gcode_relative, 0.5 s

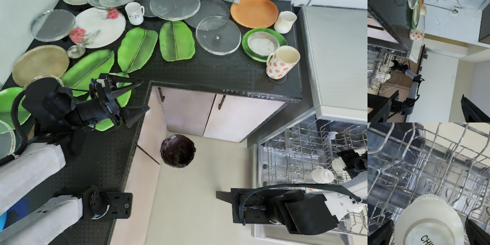R 173 -794 -300, 10 -39 -92, -96 -27 1, 91. L 269 117 181, 42 -90 -9, 21 0 98, 92. Camera 54 -3 553, 36 2 -93, 2 -100 -1

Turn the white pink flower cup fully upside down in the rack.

T1 G91 G1 X-25.9 Y18.3 Z66.6 A5.4 B4.5 C13.3 S91.3
T2 G91 G1 X0.0 Y0.0 Z0.0 A0.0 B0.0 C0.0 S91.5
